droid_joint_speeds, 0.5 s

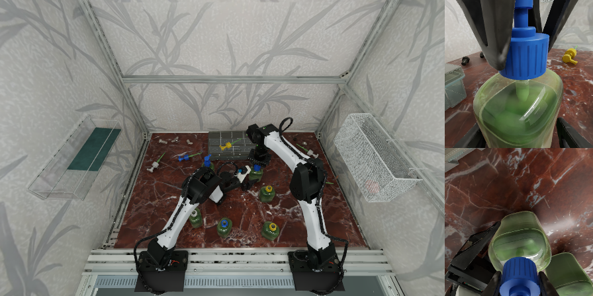R joints 26 132 124 -83 1 50, 399 -111 111, 0 -1 -100, -40 -92 1, 32. L joints -39 145 64 79 26 2, 395 -100 38, 43 -90 -3, -90 -43 0, 64. Camera -115 56 886, 64 1 -77, 1 -100 -1

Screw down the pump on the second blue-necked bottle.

[0.00, 0.01, 0.02, -0.01, 0.00, 1.21, 0.80, 0.00, 0.00, 0.00, 0.00, 0.00, 0.00, 0.53]
